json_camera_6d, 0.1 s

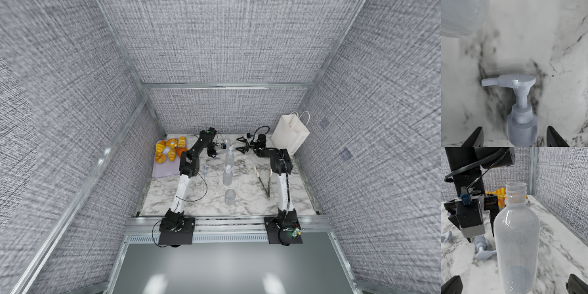R 135 -26 1030, -98 -11 14, 17 -76 63, 92. L -55 56 1052, 18 56 81, 12 80 -58, 52. Camera 905, 0 -62 -79
{"right": {"position": [0.135, -0.026, 1.030], "rotation": [-0.034, -0.642, -0.766, 0.171, -0.759, 0.629], "gripper": 0.092}, "left": {"position": [-0.055, 0.056, 1.052], "rotation": [0.976, -0.202, -0.080, 0.118, 0.803, -0.585], "gripper": 0.052}}

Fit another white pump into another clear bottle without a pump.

{"right": {"position": [0.135, -0.026, 1.030], "rotation": [-0.034, -0.642, -0.766, 0.170, -0.759, 0.629], "gripper": 0.093}, "left": {"position": [-0.054, 0.075, 1.065], "rotation": [0.980, -0.189, -0.063, 0.109, 0.775, -0.623], "gripper": 0.043}}
